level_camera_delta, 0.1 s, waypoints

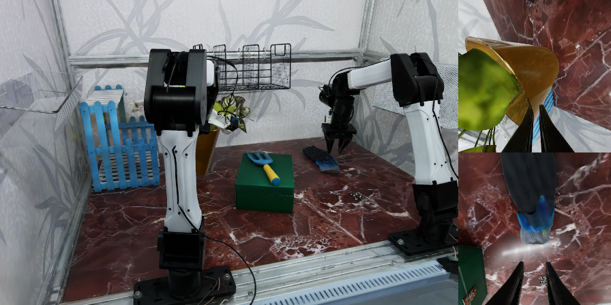R 373 435 1009, 0 99 10, 100 0 1, 31. L -105 324 881, -26 80 55, -2 56 -83, 12. Camera 530, 0 40 91, 100 0 0

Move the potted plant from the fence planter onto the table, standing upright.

R500500500501499500499 L521491409508477487496
